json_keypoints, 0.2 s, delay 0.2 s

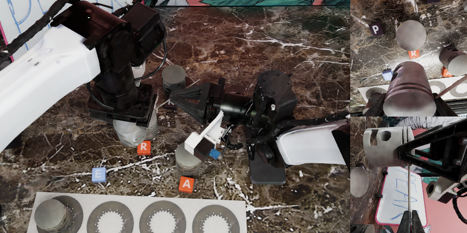R 348 12 155, 22 98 -1, 1 1 100, 2. L 296 103 156, 0 0 -100, -18 -98 0, 58. Camera 5 0 713, 48 2 -88, 1 -100 -2
{"right": {"points": [321.4, -104.9, 156.8, 347.8, 12.0, 144.3, 348.0, 12.2, 166.6]}, "left": {"points": [295.4, 103.3, 276.4, 288.6, 64.7, 156.5, 302.5, 141.3, 156.3]}}

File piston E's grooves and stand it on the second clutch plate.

{"right": {"points": [322.9, -108.8, 155.3, 353.9, 7.0, 144.1, 352.4, 7.6, 164.0]}, "left": {"points": [293.0, 103.4, 276.4, 281.3, 89.4, 156.4, 301.9, 120.4, 156.5]}}
